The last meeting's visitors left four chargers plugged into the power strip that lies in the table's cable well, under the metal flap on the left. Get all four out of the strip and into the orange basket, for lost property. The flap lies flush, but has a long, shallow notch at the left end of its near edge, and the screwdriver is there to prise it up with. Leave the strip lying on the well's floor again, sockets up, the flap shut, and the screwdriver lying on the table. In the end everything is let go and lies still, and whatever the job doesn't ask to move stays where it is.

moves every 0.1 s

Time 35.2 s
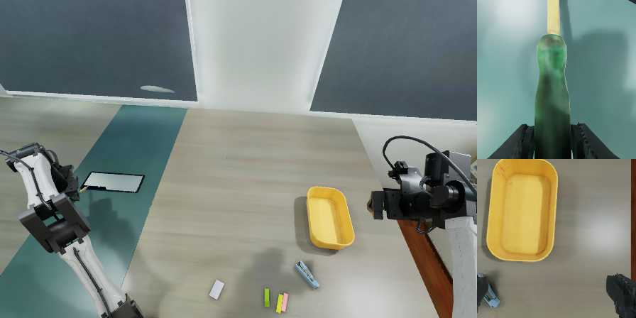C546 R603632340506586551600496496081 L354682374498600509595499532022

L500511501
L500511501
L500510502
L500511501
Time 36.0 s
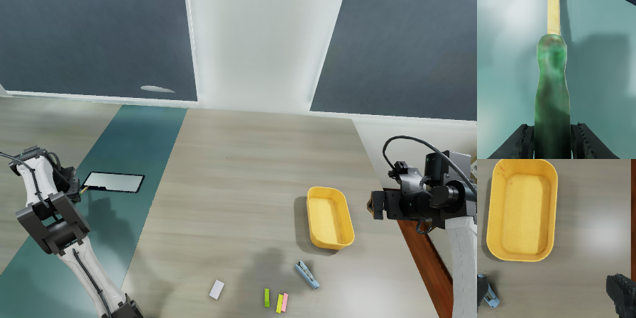C546 R603632340506586551600496496081 L353685375496599512595500532022

L502523499497500498490
L502522499497500497490
L502522499497500497490
L502521499497500497490
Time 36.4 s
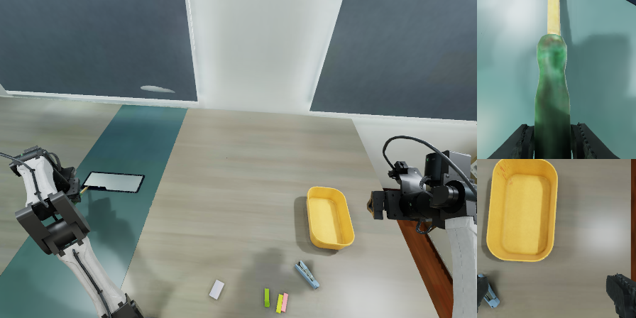C546 R603632340506586551600496496081 L353685375496599512595500532022

L502522499497500497490
L502522502497500497490
L502522505497500497490
L503521508497500497490
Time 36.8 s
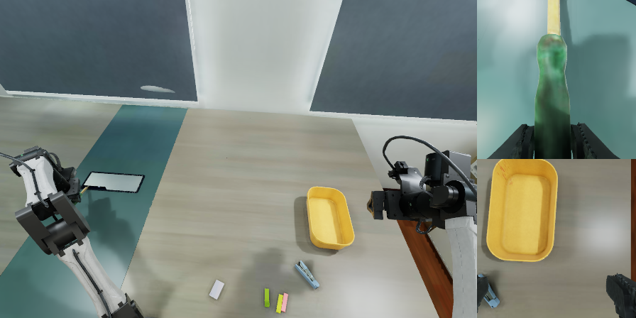C546 R603632340506586551600496496081 L353685375496599512595500532022

L503521511497500497490
L503521511497500497490
L503522513497501498490
L503523515498501498490
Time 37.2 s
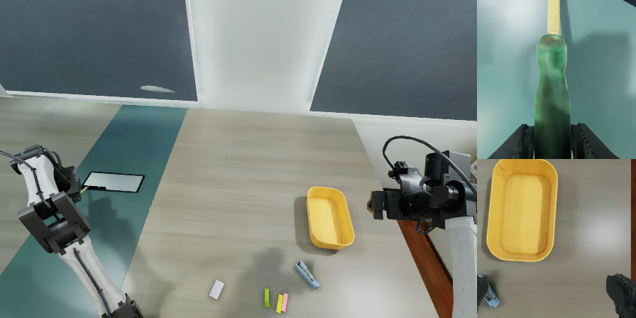C546 R603632340506586551600496496081 L353684375496599510594501533022

L503524515
L502524514
L502525514
L502525513
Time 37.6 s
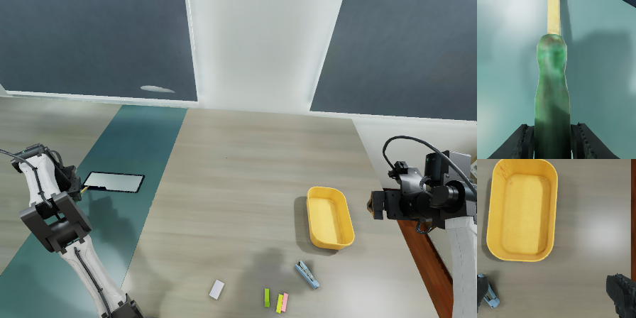C546 R603632340506586551600496496081 L354684375496599509594501533022

L502525513
L502525513
L502525513500502498490
L502524513
L502524513500502498490
L503521512504502499490
L504517511507502500490
L505517511512502502490
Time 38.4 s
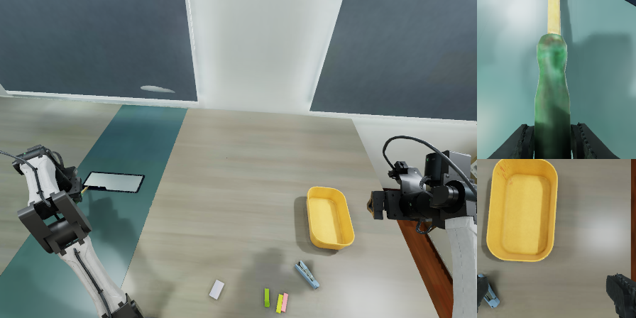C546 R603632340506586551600496496081 L354685375494599511594502534022

L505515512516502503490
L505516514518503503490
L505516517519503503490
L504515519519504503490
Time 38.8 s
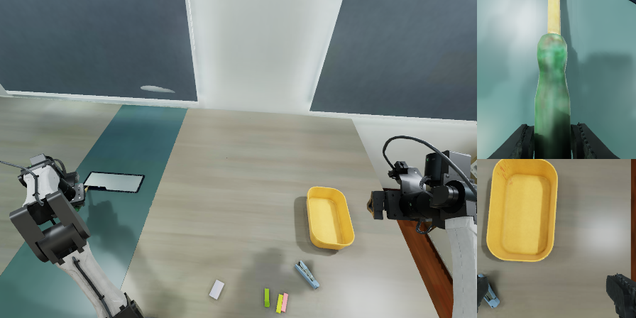C546 R603632340506586551600496496081 L356689373489597521593503535022

L504514521520504503490
L503510522517505502490
L502505523514505501490
L502502524511506500490
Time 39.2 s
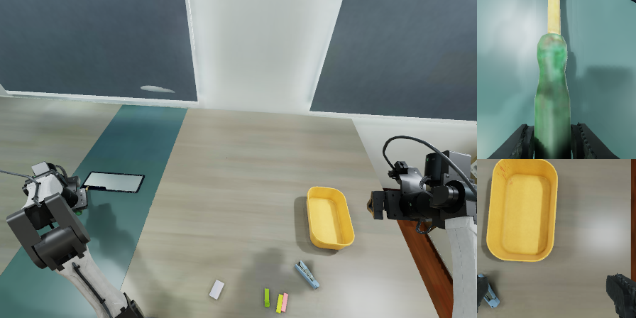C546 R603632340506586551600496496081 L356692373486595528593503536022

L502501524510506499490
L503497519516505502490
L503494513522505505490
L505478511522504507490
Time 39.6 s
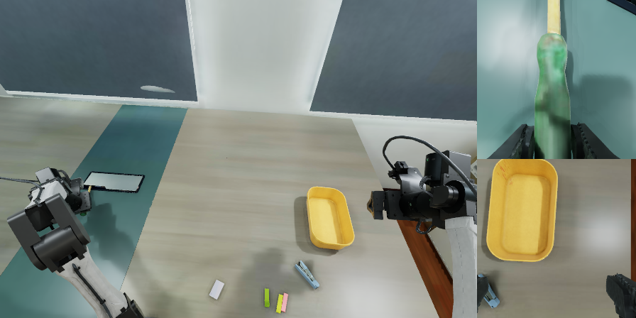C546 R603632340506586551600496496081 L358697374486592537594500535022

L507460512519504506490
L503454503514503506490
L500453493511502506490
L499458482509502505490
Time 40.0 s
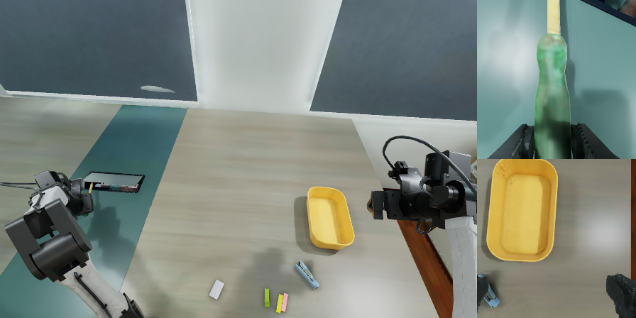C546 R603632340506586551600496496081 L362692372486589544594498533022

L498464478506502504490
L496471480505502503490
L497463480500502502490
L501460474494501499490
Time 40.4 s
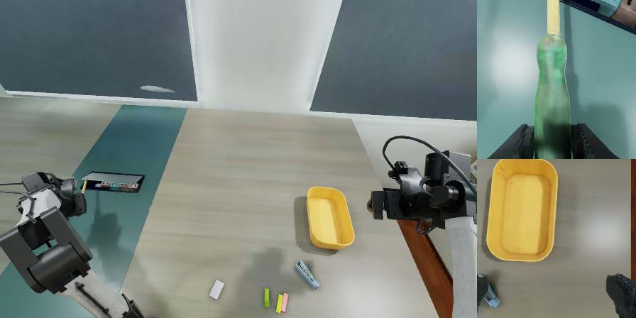C546 R603632340506586551600496496081 L361684368486587547595498532022

L502467477493501498490
L500472482496500500490
L501483485497500501490
L501489487
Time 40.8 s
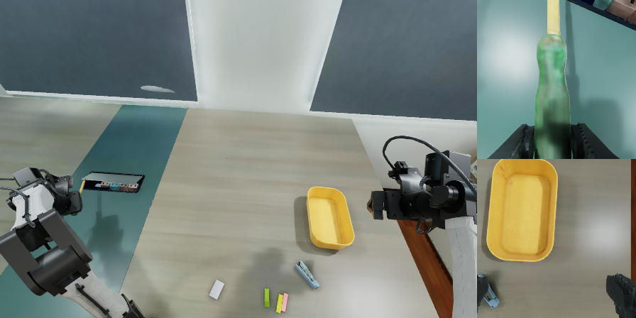C546 R603632340506586551600496496081 L362679366488589544595498531022

L498489489
L497488490
L496488492
L496489495
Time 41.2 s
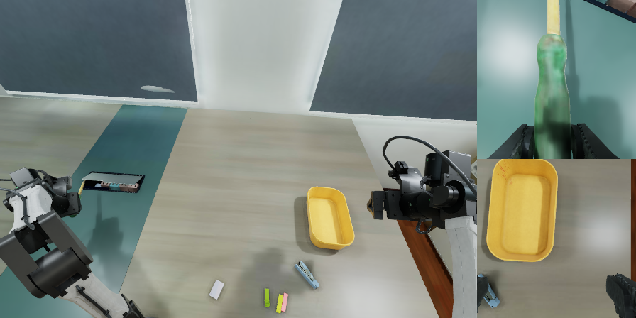C546 R603632340506586551600496496081 L362677363488589543595498531022

L496493498
L497498500
hold
L499502500
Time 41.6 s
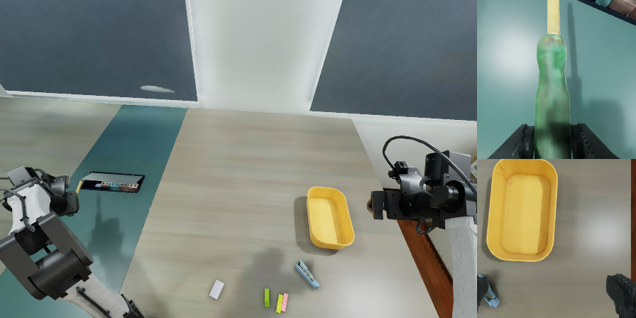C546 R603632340506586551600496496081 L361676363486589543595500531022

hold
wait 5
L502506508501492500490
L504512515502485501490
L505516521502478502490
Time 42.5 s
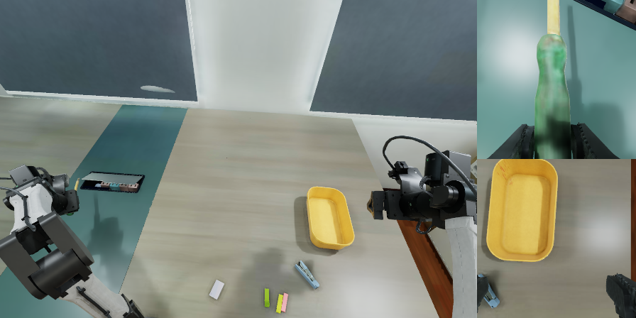C546 R603632340506586551600496496081 L361676365481588543593501538022

L509522524503475501490
L507522523503473502490
L503523522503471502490
L502526521503470502490
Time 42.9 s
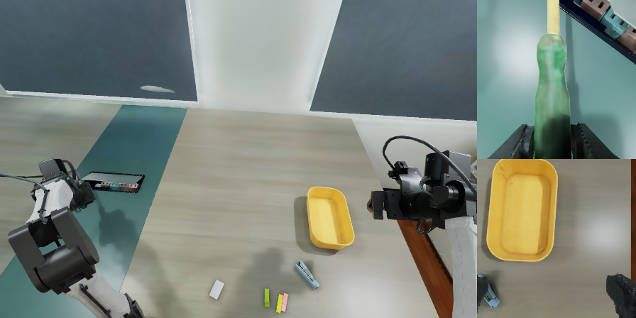C546 R603632340506586551600496496081 L365679372470586541583502556022

L502530521503469501490
L502531519502469502490
L502529518502469502490
L501526518502469503490
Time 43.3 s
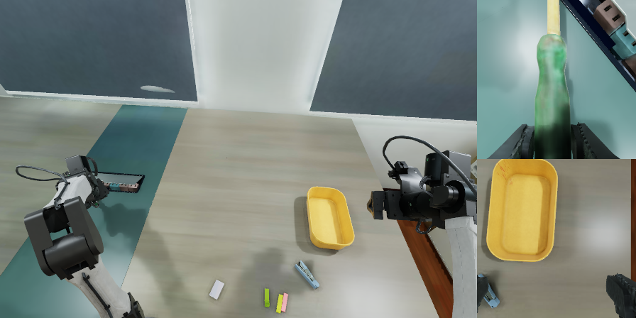C546 R603632340506586551600496496081 L368687379460586532566502575022

L500521521504469504490
L499520521504469505490
L500523518504470505490
L500529510502476504490
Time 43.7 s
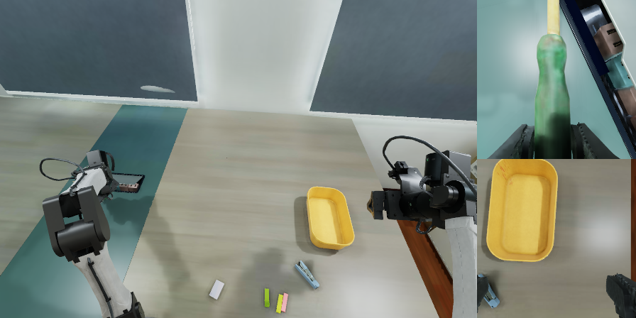C546 R603632340506586551600496496081 L369692387451583526545499589022

L500531502500481503490
L499529498499486503490
L498519499499490503490
L498516499499494503490
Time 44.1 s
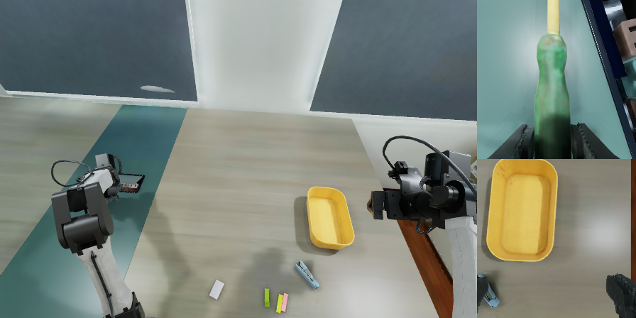C546 R603632340506586551600496496081 L369699387448583519535500594022

L499515500499496503490
L500517500499497503490
L501520498498497503490
L502523496497498502490
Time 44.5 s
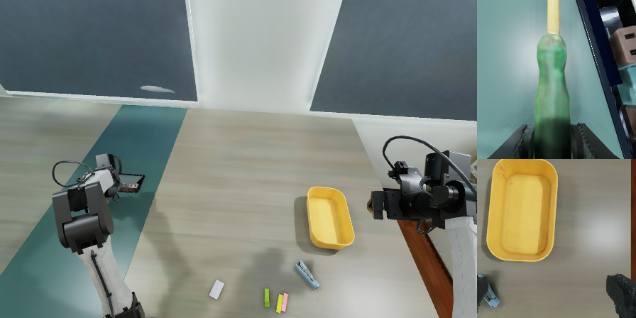C546 R603632340506586551600496496081 L369699388447582521533497594022

L503525495496498502490
L504526493495498502490
L504525491495498501490
L505522490494498501490
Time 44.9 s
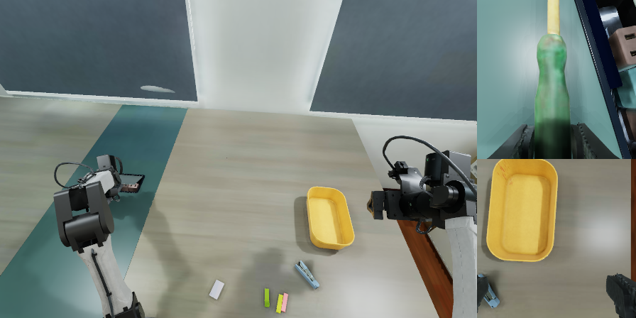C546 R603632340506586551600496496081 L368701389446582522533497594022

L504519491495498501490
L504519491495498501490
L504519491495498501521
L504519491495498501521
L504517492495498501518
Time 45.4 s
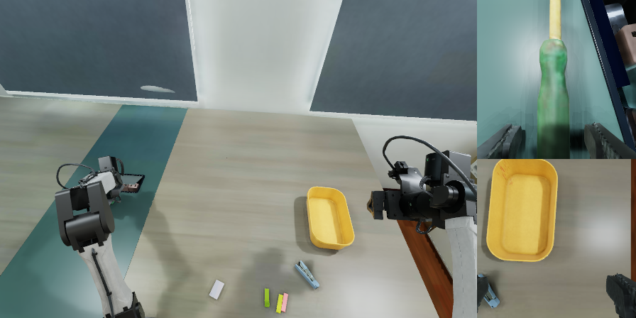C546 R603632340506586551600496496081 L369703388445581520532499595042

L504513493496499500500
L502507495
L501503497
L502503497
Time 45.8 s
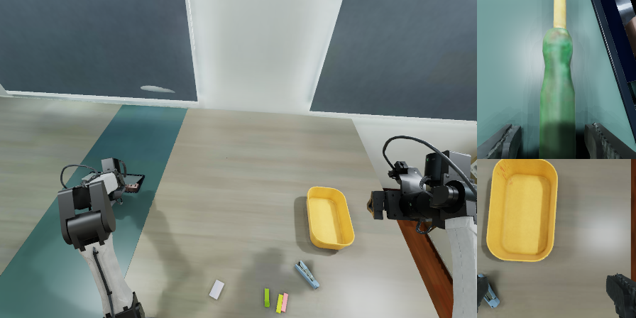C546 R603632340506586551600496496081 L369705387444581518532500595042

L501503497
L502503497
L501503497
L502503497
L502503497
L502503498
L502503498
L502503498
L502503498
L501502498
L501502498
L502502499
L502502499
L502502499
L501502498
L501502498
L502502499
L502488499
L502474499
L503463499502500497500
L505451502506500496500
L508451509515499493491
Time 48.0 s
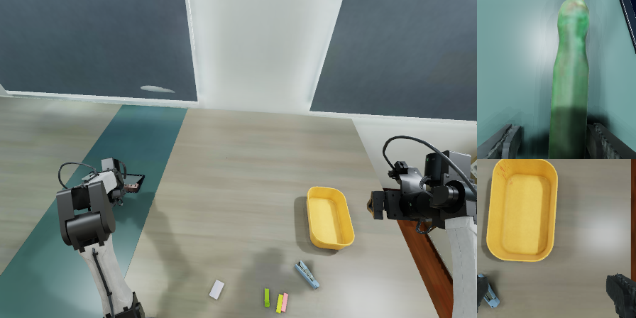C546 R603632340506586551600496496081 L373704383451586513533505594040

L508452517524498492491
L508456522530496491488
L508465521532496489493
L507468525533495489490
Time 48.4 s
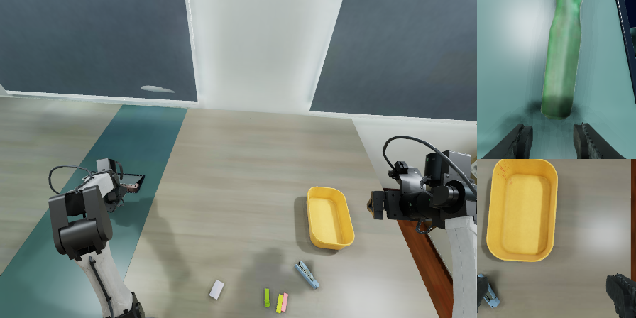C546 R603632340506586551600496496081 L380703382465591524529487595025

L507467528535496489493
L506462532536496490489
L506459534538496490493
L505457536538495490491
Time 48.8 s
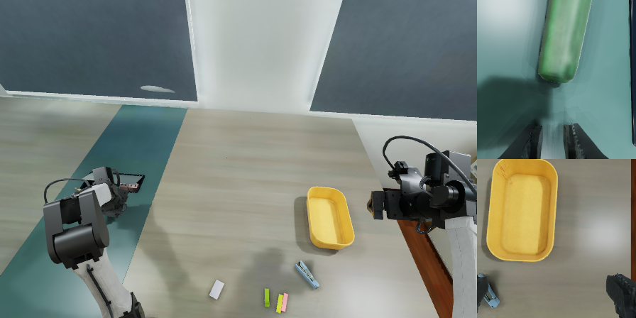C546 R603632340506586551600496496081 L387705382479590539520465591012

L505457536538495490495
L504461538537495491495
L504463540537496491500
L500470544531497495496
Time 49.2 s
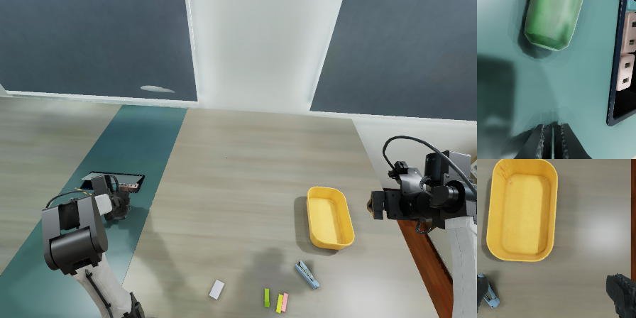C546 R603632340506586551600496496081 L392706385489582557508444582000

L496477546525498499500
L492480547520498502500
L490483546516499504500
L492485543512499505500
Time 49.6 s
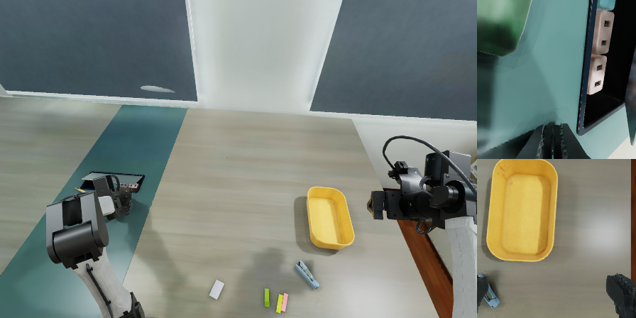C546 R603632340506586551600496496081 L392707394492574567504433575000

L493488540509499505500
L494489536507499505500
L493490534506498504500
L493487531505498504500
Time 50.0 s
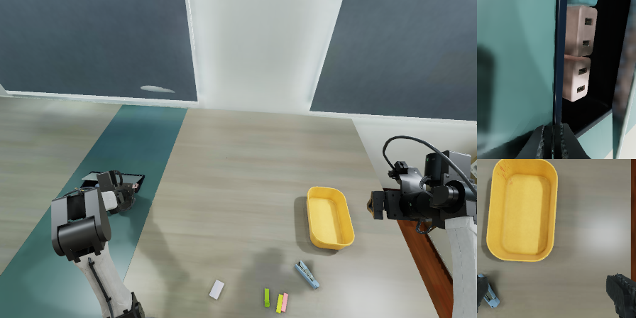C546 R603632340506586551600496496081 L393707399493574567504433574000

L494484537506498505500
L494477540506498507500
L494471544508498509500
L495464550506496513500
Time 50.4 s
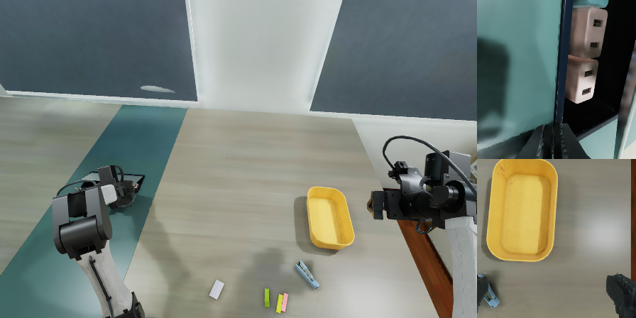C546 R603632340506586551600496496081 L393706399491581559501441581000

L495457556505495516500
L495453564504494519500
L494454563511497516500
L494454563519499513500
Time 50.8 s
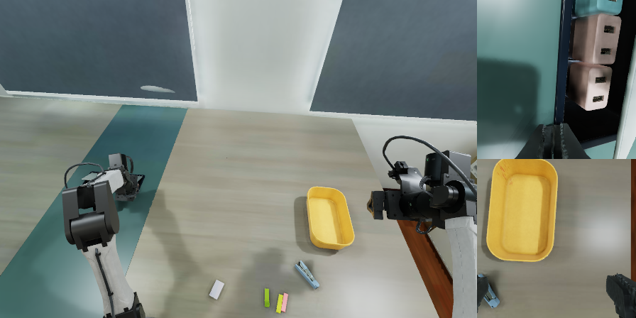C546 R603632340506586551600496496081 L393706399480590539503461592000

L494455563526501509500
L495454564528502508500
L495455564528502507500
L495455564528502507500
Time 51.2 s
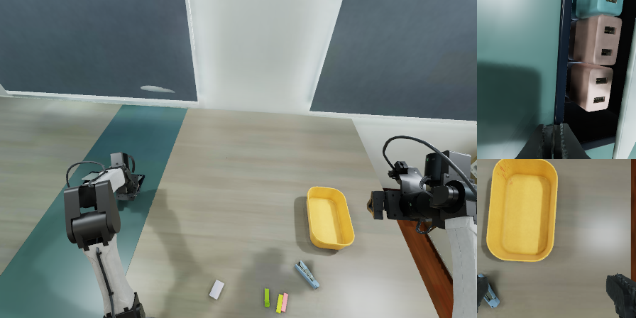C546 R603632340506586551600496496081 L393706399479590537503463593000

L495454564529502507500
L495455564529502507500
L495454564529503507500
L495454564529503507500
L495455564529503507500
L495455564529503507500
L495455564529503507500
L500500500500500500500
hold
L500499502
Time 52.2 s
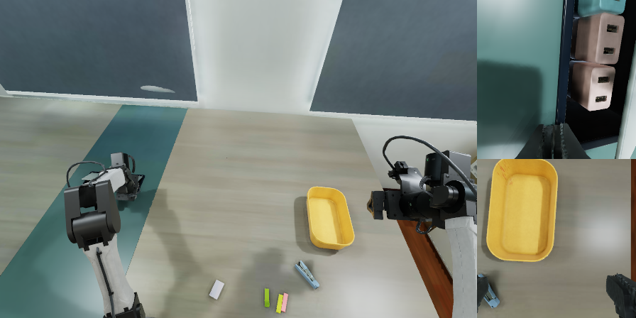C546 R603632340506586551600496496081 L393706399479591537502463593000

L499497504
L499496504
L499495503
L499494503
L499494503
L498485502508501500500
L496476500513502500500
L496475500519503499500
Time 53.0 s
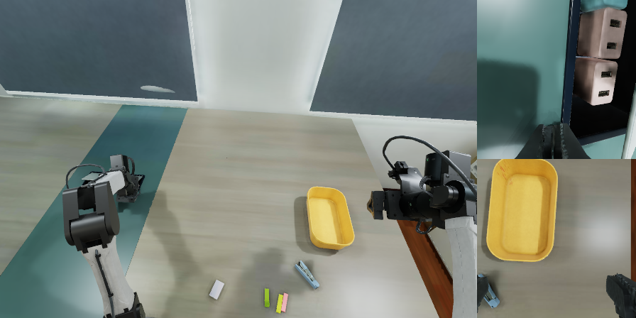C546 R603632340506586551600496496081 L394706397482590540502459591000

L493473504522504499500
L489473512526504501500
L487472517528505502500
L486472518529504503500
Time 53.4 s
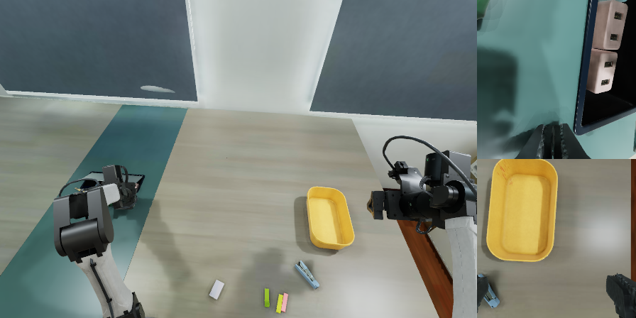C546 R603632340506586551600496496081 L395706394488583555501445583000

L485472518529504504500
L485473517523503505500
L485473517517502507500
L485473517512500508500
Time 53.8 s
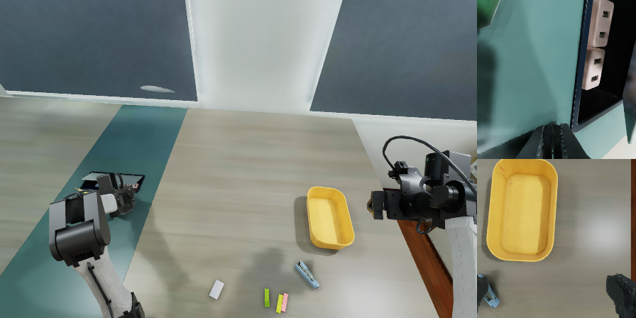C546 R603632340506586551600496496081 L394707394492575566501434575000

L486473517511500508500
L486473516510500508500
L486473516510500508500
L487474516510500507500
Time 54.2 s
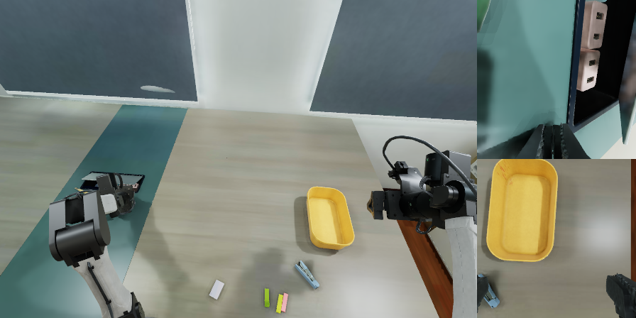C546 R603632340506586551600496496081 L394706395491573567503433574000

L488476514509499506500
L491478512507499505500
L494482510506499503500
L496484507504500502500
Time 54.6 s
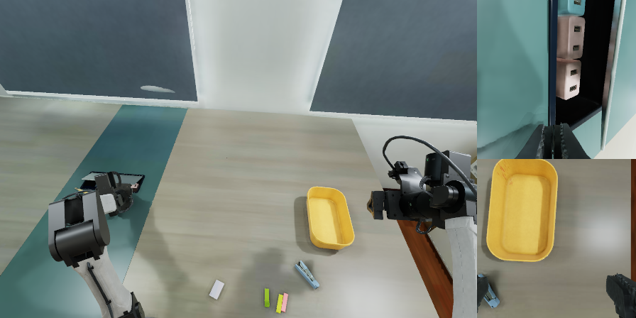C546 R603632340506586551600496496081 L391703398488570571505429571000

L498487505503500501500
L499493503
hold
L501503499
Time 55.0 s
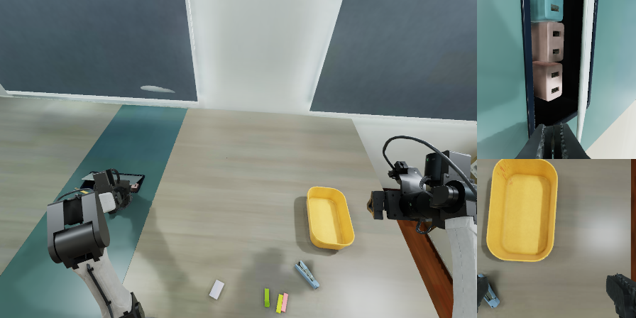C546 R603632340506586551600496496081 L391700399487567573507427568000

L501503498
L501504498
L501504498
L501503498
L501503498
L501503498
L501503499
L501503499
L501502499
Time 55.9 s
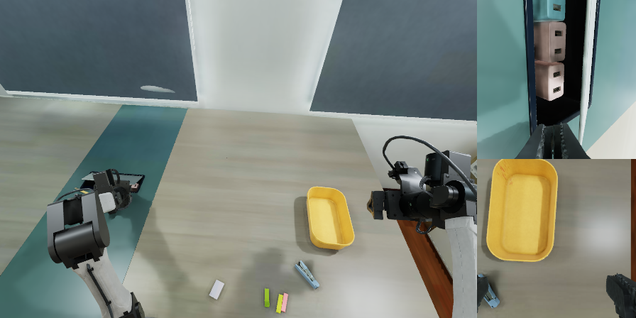C546 R603632340506586551600496496081 L391700399488568572506428569000

L501502499
L501507503
L502512506499500499500
L502515512
L502517518
L503515521
L504511522
